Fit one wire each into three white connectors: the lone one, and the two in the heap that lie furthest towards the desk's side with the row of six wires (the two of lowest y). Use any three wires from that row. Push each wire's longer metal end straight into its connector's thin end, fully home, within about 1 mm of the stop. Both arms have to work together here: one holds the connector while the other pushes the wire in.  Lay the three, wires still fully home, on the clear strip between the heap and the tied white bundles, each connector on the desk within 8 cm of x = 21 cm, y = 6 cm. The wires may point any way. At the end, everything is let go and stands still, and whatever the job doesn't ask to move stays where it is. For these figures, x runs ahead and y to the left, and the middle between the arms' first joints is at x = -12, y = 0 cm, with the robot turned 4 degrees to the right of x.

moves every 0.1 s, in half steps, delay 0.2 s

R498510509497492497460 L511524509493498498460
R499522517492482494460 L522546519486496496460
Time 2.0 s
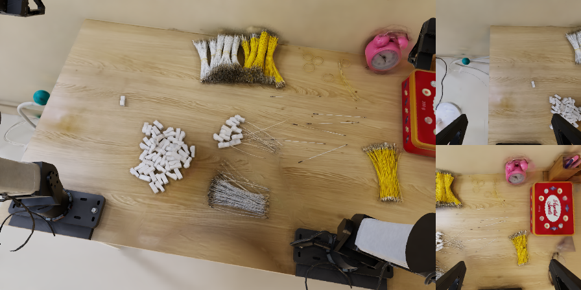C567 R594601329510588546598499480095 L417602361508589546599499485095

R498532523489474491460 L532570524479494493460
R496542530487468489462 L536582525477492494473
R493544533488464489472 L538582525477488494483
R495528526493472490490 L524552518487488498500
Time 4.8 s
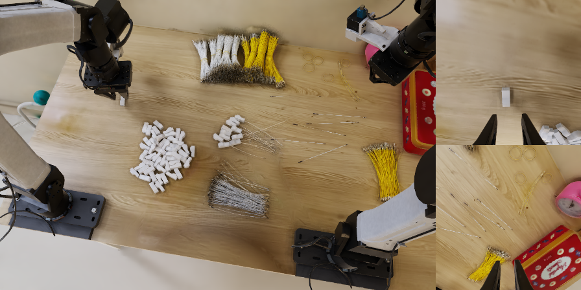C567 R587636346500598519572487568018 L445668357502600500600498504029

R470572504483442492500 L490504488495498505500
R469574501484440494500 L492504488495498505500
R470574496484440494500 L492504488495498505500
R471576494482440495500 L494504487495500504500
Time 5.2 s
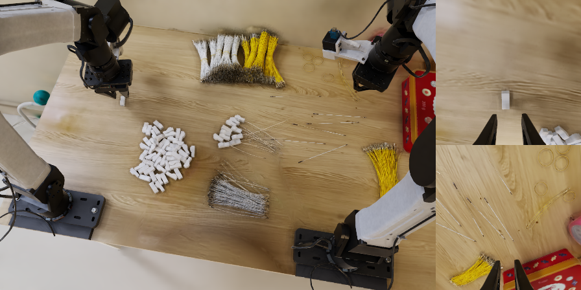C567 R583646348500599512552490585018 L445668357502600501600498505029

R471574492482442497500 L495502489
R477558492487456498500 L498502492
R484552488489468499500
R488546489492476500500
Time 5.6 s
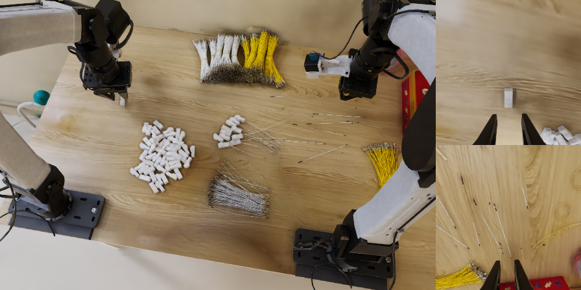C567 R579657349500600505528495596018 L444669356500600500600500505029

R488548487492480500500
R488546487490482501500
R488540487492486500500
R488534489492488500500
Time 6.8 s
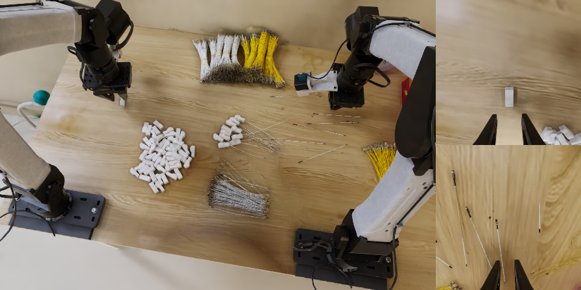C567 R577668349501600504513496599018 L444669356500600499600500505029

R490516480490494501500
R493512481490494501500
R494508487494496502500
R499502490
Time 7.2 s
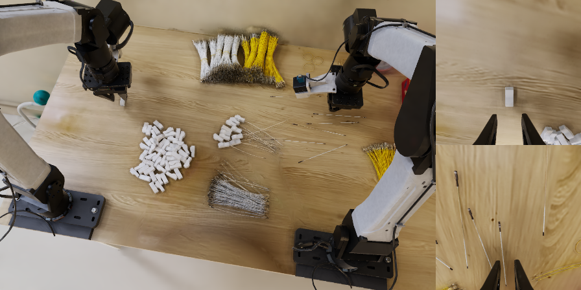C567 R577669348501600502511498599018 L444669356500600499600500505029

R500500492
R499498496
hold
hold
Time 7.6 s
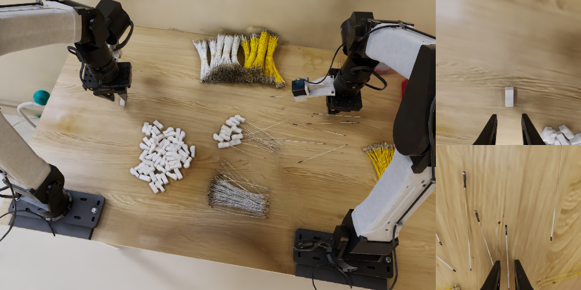C567 R576670347501600499509501600018 L444669356500600499600500505029

hold
R498508501 L501508502
R496516501 L501516504500504500500
R495518504 L501518504
R494518510 L502518506
R496518514 L502516508
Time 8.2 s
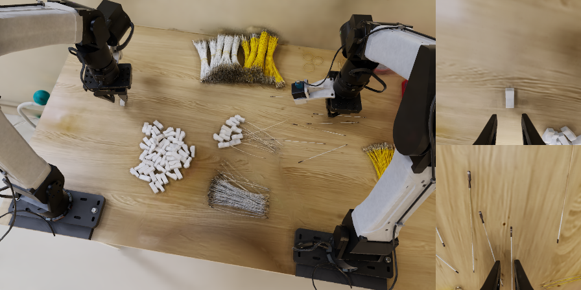C567 R576672346500600498509502600018 L444670355499600498600501504029

R495520512 L503516510
R496522509 L502518508
R496520509 L503518510
R496518509 L502514508
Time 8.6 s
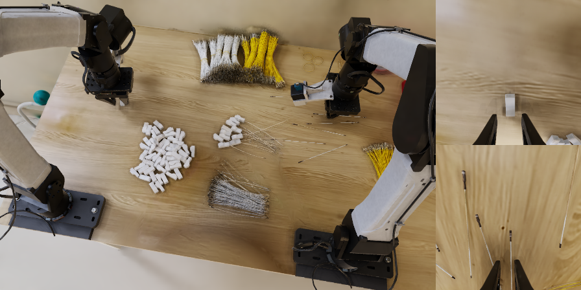C567 R576674346500600498509501600018 L444673355499600497600501503029

R494512510 L503506510
R496508509 L503502510
R496506509 L502500508
R496506507 L502500508
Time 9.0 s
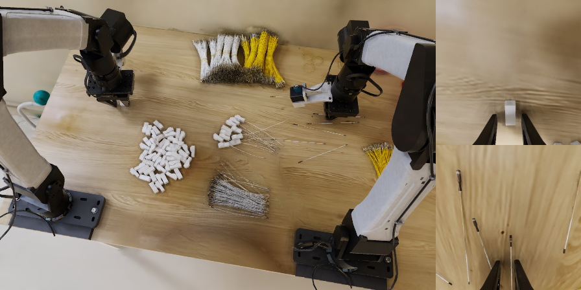C567 R576675346500600499509501600018 L444675355499600498600501503029

R496506507 L502500506
R495506505 L501500504
R497504505
R497502503
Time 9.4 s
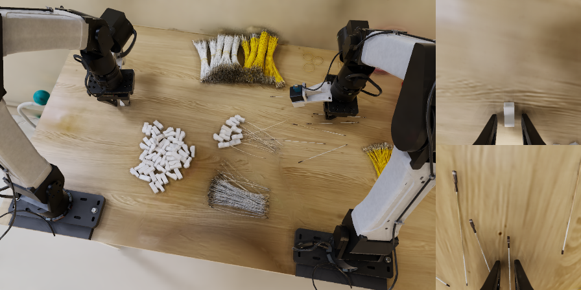C567 R576675346500600499509501600018 L444675356500600499600500503029

R497502503
R497502503
R497502503
R497502503
R497502503
R497502503
R497502503
R497502503
R497502503
R497502503500502500483 L500498500500500500471
R497502503500500500483 L500498500500500500471
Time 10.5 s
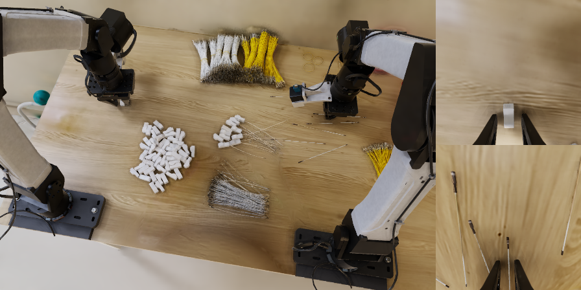C567 R576676347500600499509501600018 L444675356500600499600500503029

L500498500500500500490
R501502504 L500498500500500500493
R501502504 L500498500500500500493
R501502504 L500498500500500500493
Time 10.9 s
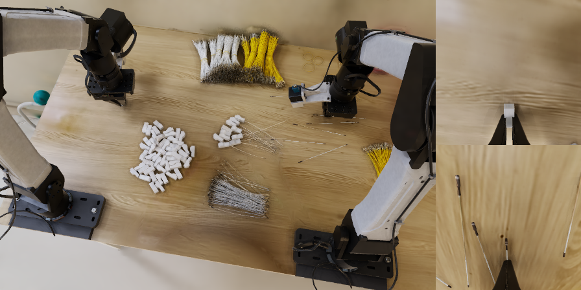C567 R576676346500600498509502600000 L444675356500600499600500503008

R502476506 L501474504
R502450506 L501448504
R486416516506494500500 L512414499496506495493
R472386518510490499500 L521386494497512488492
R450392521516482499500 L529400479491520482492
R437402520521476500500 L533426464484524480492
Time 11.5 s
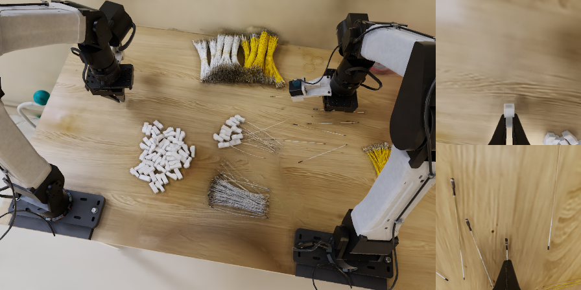C567 R575671350500600501508499600000 L445669357500600498600500502008

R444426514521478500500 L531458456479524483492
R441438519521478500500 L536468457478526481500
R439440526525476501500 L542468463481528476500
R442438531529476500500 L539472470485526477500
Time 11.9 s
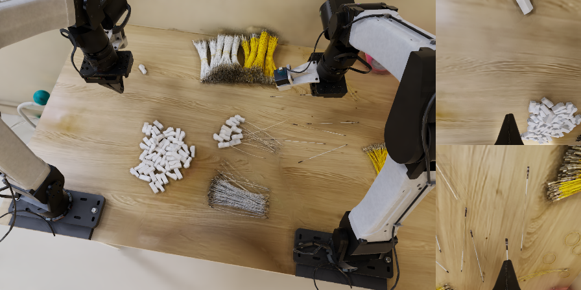C567 R564662354499600508496492600000 L449658354508599493599492493000

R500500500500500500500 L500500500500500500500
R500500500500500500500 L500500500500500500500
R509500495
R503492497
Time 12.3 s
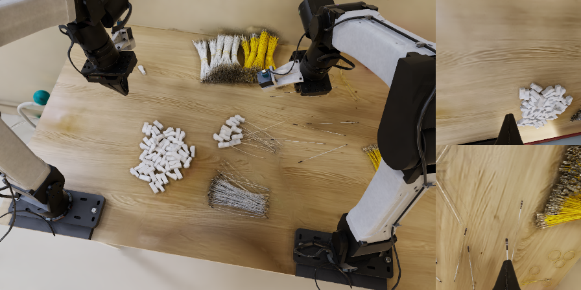C567 R556662355497599512488488598000 L452656351514598488598484485000

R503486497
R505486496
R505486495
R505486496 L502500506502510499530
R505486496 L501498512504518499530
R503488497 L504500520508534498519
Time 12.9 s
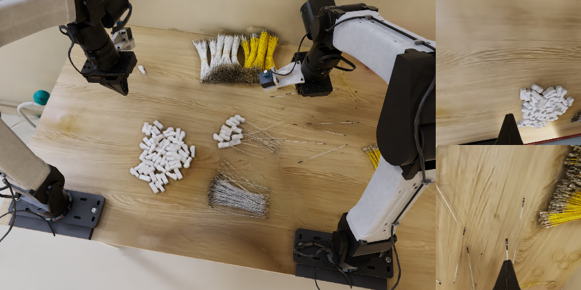C567 R556663355497599511488489599000 L452656351514598488598485486005

R504488499 L504500528510544497500
R504488499 L505500532510552497500
R504488499 L504500534512556497500
R504492499 L504500534512558499500
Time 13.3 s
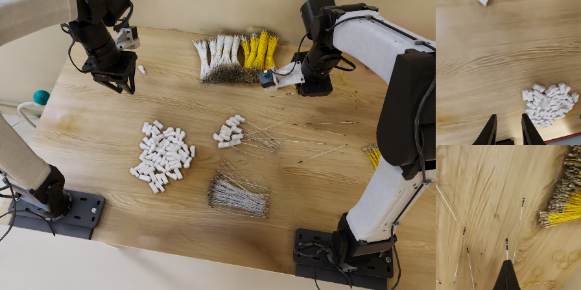C567 R556663355497599511488489599000 L453656353513598488595484471029

R504496499 L503500532512560499500
L503500532510560499500
L503500532510560497500
L503500532510560497500
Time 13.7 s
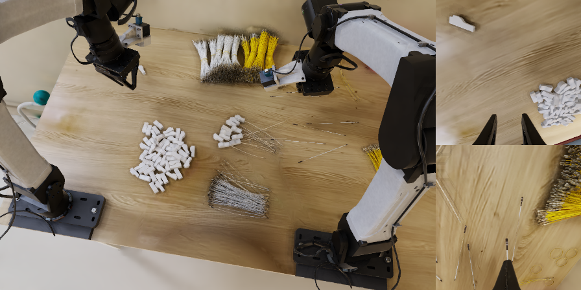C567 R556661355497599512488488599000 L453656357511599490583486447029

L501500531508560500500
L499502532508558500500
L499502532508558500500
L497504528506558500500
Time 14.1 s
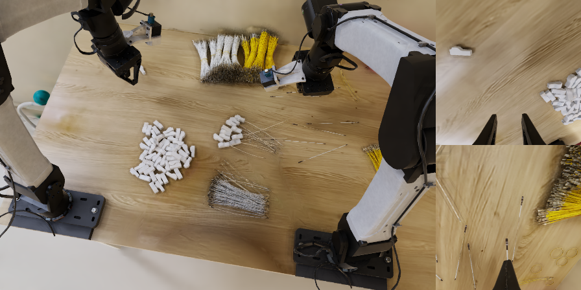C567 R557661355497599512488488599000 L454657362509599492565488425029

L498502530506558500500
L496504530506558500500
L496504530506558500500
L496504528504558501500
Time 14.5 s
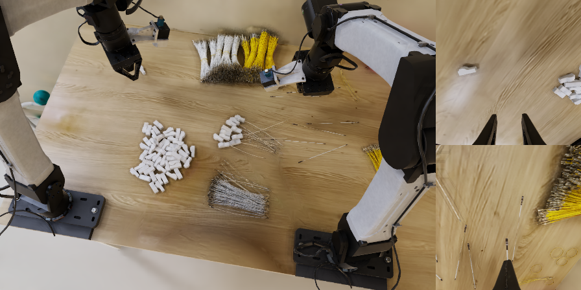C567 R557661355498599512488488599000 L455657366508600494542491410029

L496504530504560501500
L496504528504560501500
L495506526504560501500
L494506524502558501500
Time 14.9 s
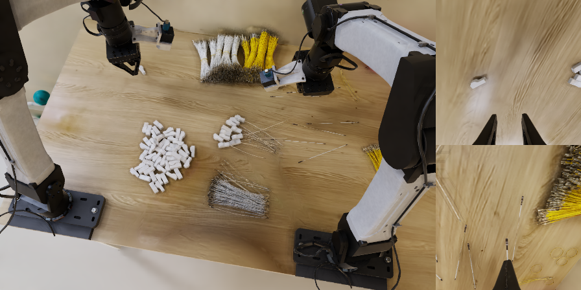C567 R557661355498599512488488599000 L455658371506600496515495401029

L497506526502558501500
L496508528502558501500
L495508526502558501500
L494508524503558503500
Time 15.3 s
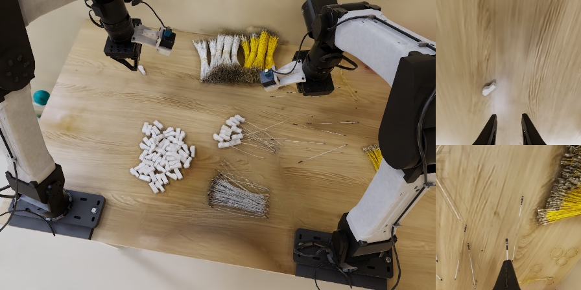C567 R557661355498599512488488599000 L455659374505600497487498401029

L494508524503560503500
L497508526501560504500
L497510528501560504500
L495516526501558504500
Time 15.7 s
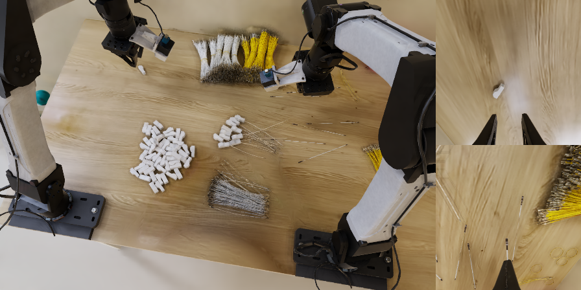C567 R557661355498599512488488599000 L455659378503600499460500408029

L494520523499558504500
L493528519499546502500
L497532518500532500500
L496532514500522500500
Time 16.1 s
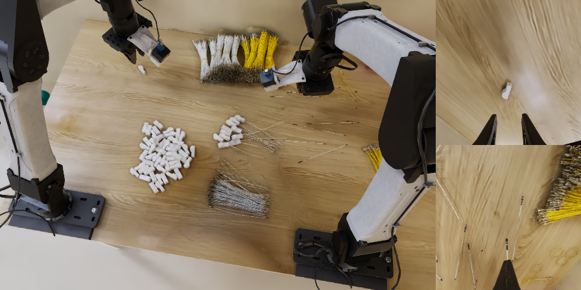C567 R557661355498599512488488599000 L455662381501600499437500422029

L496532509500514500500
L495536504498512501500
L494536500496508501500
L494536502496508501500
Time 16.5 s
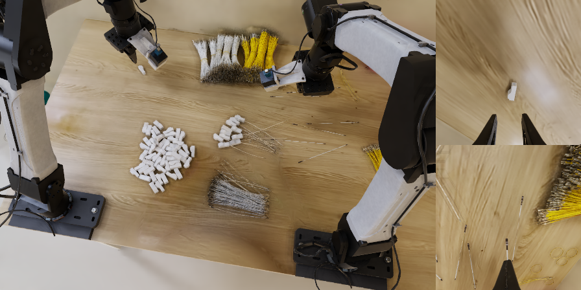C567 R557661355498599512488488599000 L456664383501600501429501430029

L494534502496508501500
L494530502496506501500
L496524499
L495520497
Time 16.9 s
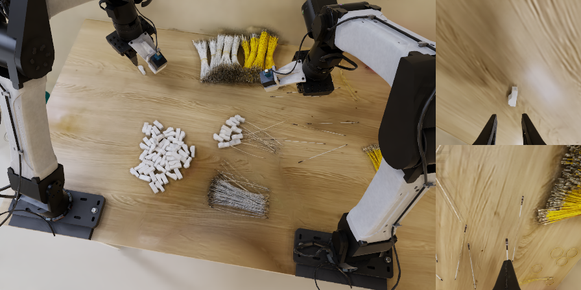C567 R557661355498599512488488599000 L456667384500600501426501433029

L495518495
L495518495
L495516495
L495514495
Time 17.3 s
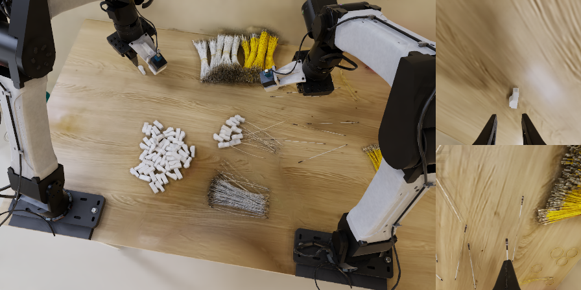C567 R557661355498599512488488599000 L456668384500600502425501434029

L495510497
L498504499
hold
hold
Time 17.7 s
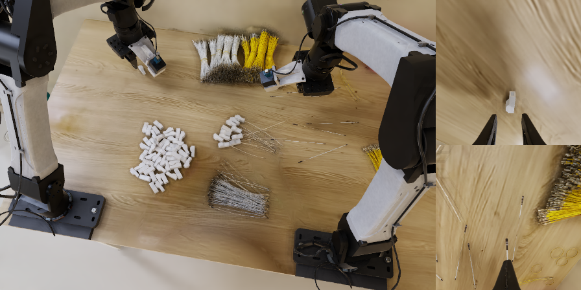C567 R557661355498599512488488599000 L455670384499600500425499434029

hold
L502502499
L502504499499502496500
L502512499
L501516498
L501520498
L502522499
L502520501
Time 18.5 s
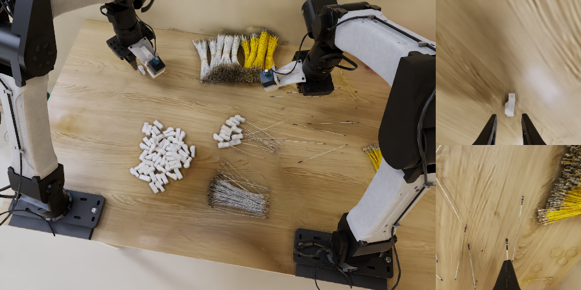C567 R557661355498599512488488599000 L454672383500600499425500434029

L502516501
L502508501
L502504501
hold
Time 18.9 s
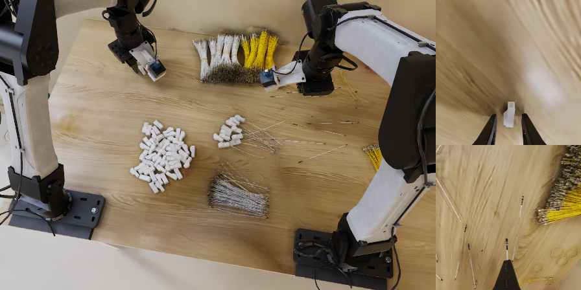C567 R557661355498599512488488599000 L454674383500600499424499434029

hold
hold
hold
L501500498500500500471
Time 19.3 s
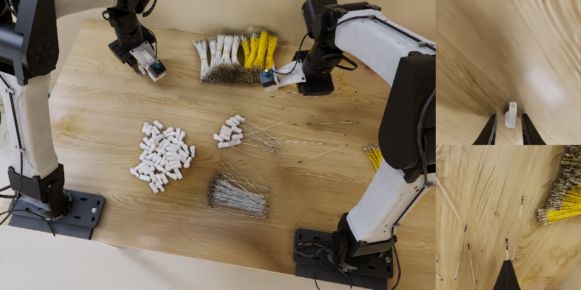C567 R557661355498599512488488599000 L455675384501600499424500434029

L499500498500500500470
L500500500500500500489
L500500500500500500492
L500500500500500500492
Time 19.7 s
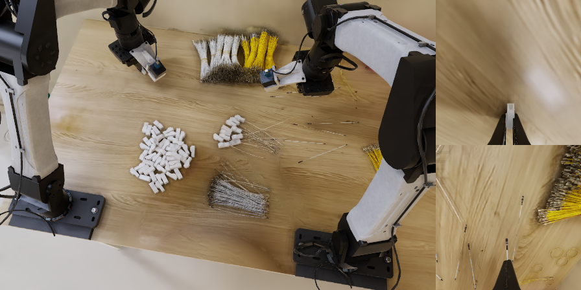C567 R557661355498599512488488599000 L455675383501600499425500434009

L500500500500500500492
R489496505502496501500 L501472502
R479494508506494500500 L501444504
R468488513511490501500 L507418494497492497492
R456484514513486502500 L512398484496484493492
R461482515513488502500 L509408474494482493492
R459478518516486504500 L516414460491470490492
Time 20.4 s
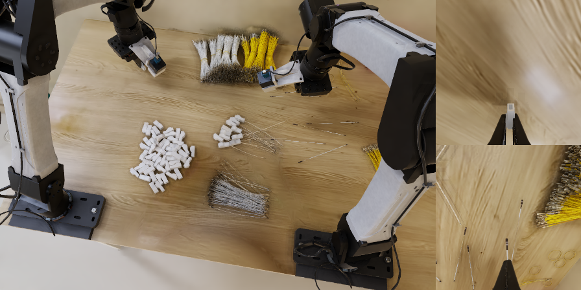C567 R554661355497599513486487598000 L455670384501600498425500434009

R455474519518486503500 L522424454488462487492
R445470520520482505500 L528434446484454486492
R441468519523482506500 L532438445481450485492
R441468519523482506500 L534442445481448485492
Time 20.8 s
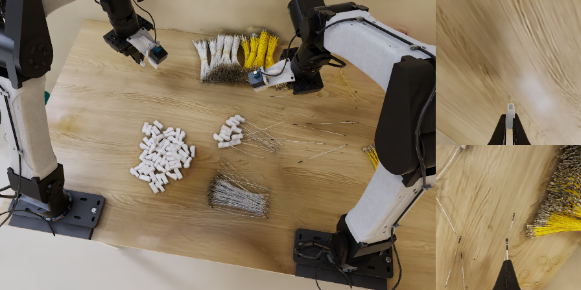C567 R549659357495598518479481596000 L457663380506600493434499425009

R443468518521482507500 L537446442479448485492
R441468519521482507500 L538448437477448486492
R438468517521482509500 L538452435473448487492
R437464518522482510500 L534452436472448489492
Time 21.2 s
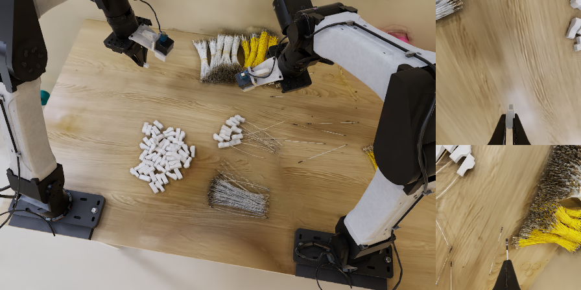C567 R540656358491596525471473592000 L460658374515598486454494411009

R436462516524480510500 L534452438472448489492
R435464512522480512500 L534452436472448489492
R432464511522480512500 L534452436471450492492
R432466509520480513500 L534452438469450492492
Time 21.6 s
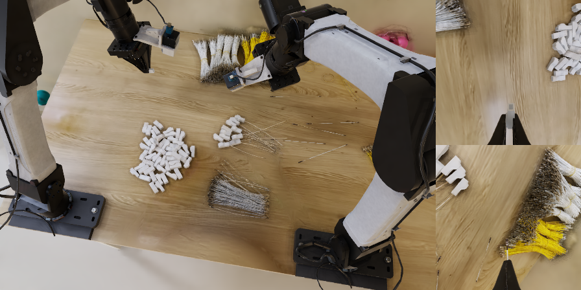C567 R532653360487594532464465586000 L464655366524595478476484404009

R431466507520480513500 L533452441469450492492
R431466505521482515500 L531454441467452495492
R430464503521482515500 L531452441465452495492
R430462503521480515500 L532452443465454495492
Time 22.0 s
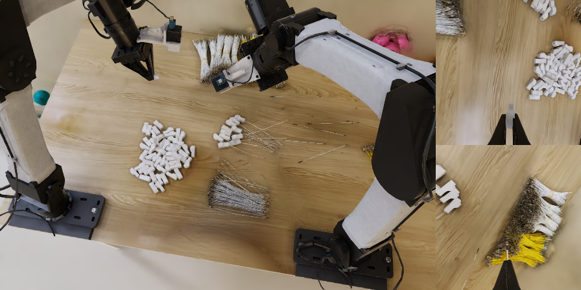C567 R524650360480591537457458580000 L468652359532590471498470405009

R428460504521480517500 L529456442463454496492
R429460499521480517500 L529456442462454498492
R429460497521480517500 L528454444462456498492
R427458494521480517500 L528454444461456501492
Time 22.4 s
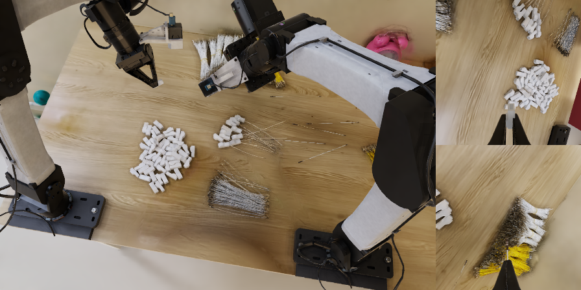C567 R515647359472587541452450572000 L471650352540584464518454413009

R425456492521480517500 L526452445461458501492
R426458488521480517500 L526452445459458501492
R425458486519480517500 L524452445459460501492
R446464493516486514500 L520458459471470500492
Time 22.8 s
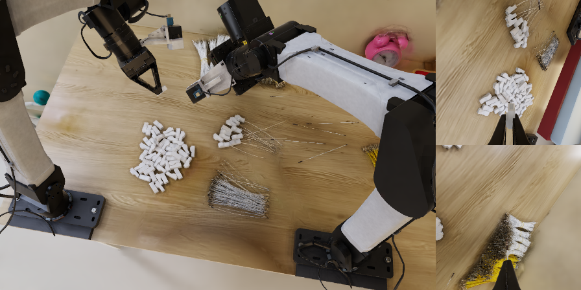C567 R506644357464583544448444564000 L474647346547577458536439429009

R449468489514486513500 L518460462471474502492
R453472488512488511500 L517460466473476501492
R451472483509488510500 L515462465473476501492
R459474489509490510500 L510466470479482500492
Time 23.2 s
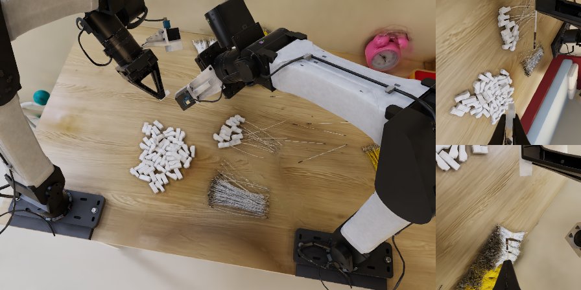C567 R499642354459579545445439557000 L476645341553571454547430445009

R466474491509492510500 L508468477487490499492
R469474494509492510500 L508470483493494498492
R469476492507492509500 L506474484
R468478490507492509500 L504474484
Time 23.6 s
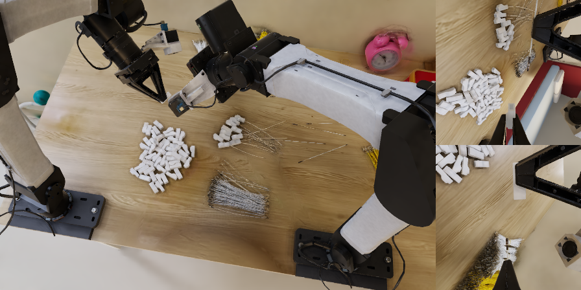C567 R495642351456579544443438554000 L477643339556568452551426456009

R468478490507492509500 L504476484
R468478490507492509500 L502478487
R471478492507494509500 L502486491
R476478496507496509500 L501496496
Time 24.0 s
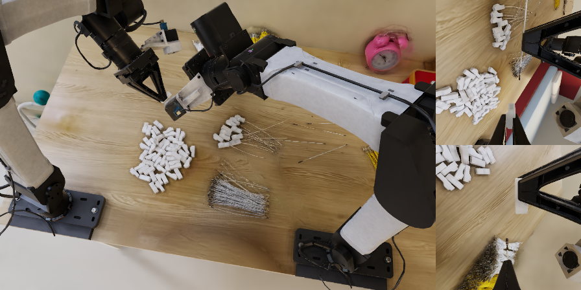C567 R493642349455579543442438553000 L478641337557567452551426457009

R479478500507496509500
R482478503507498509500
R484478502507498509500
R482478503507498509500
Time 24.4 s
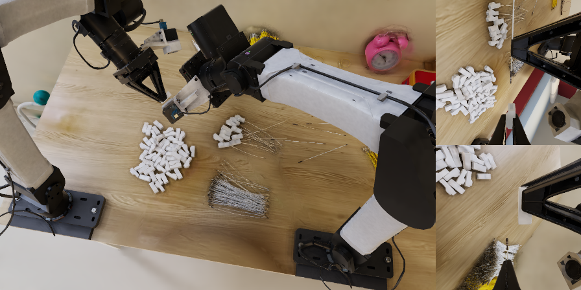C567 R492642348454579542441438552000 L478640336557566451551425458009

R484478502507498509500
R486480502505498509500
R490484501504498507500
R494490502
hold
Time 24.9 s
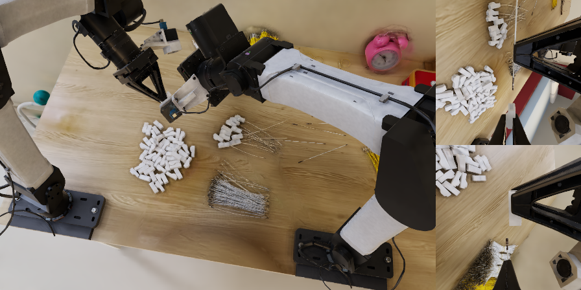C567 R490640349452576543442435550000 L478640336557566451551425458009

hold
R500504500
R500504500
R500504500
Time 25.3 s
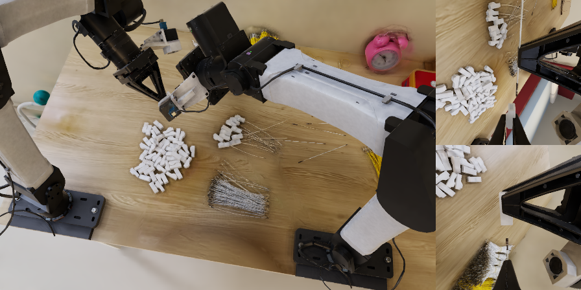C567 R489639349451575544443434549000 L478640336557566451551425458009

R500504500
R500504500
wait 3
R496506499 L502498499492490509492
R491508498 L503496497483480515492
R491508498 L503496497485482515492
R494508502 L502496499491486511492
R499508504 L501496502495492505492
R502508506 L499496502
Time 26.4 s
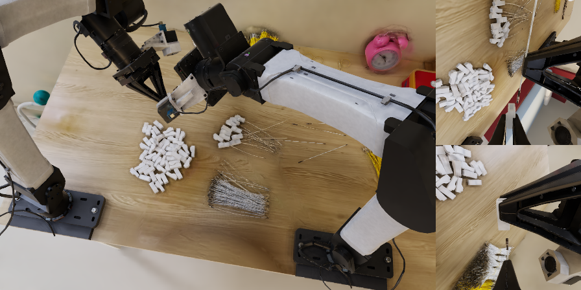C567 R488639348450575543443434548000 L478640336557566451557426466009

R502508506 L499496502
R502508506 L499496502
R502508506 L499496502
R501506504 L499496502
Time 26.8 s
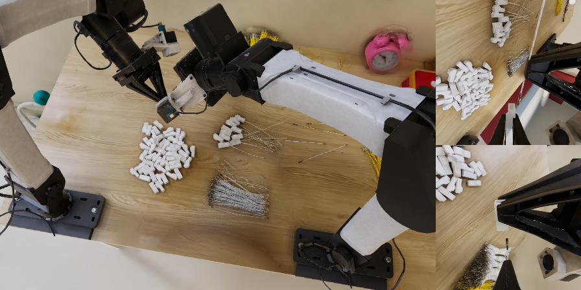C567 R488639348450575543443434548000 L478640336556566451560426469009

R501502504 L499496502
hold
hold
hold
